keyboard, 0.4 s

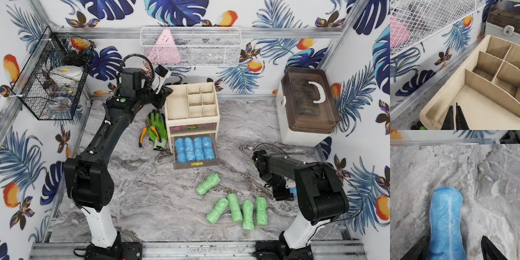R 395 911 311, 68 73 -11, -9 -7 -99, 63. L -93 649 616, 64 44 63, 69 4 -72, 5. Camera 944, 1 83 56, 100 -1 0

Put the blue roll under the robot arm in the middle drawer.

R> f10
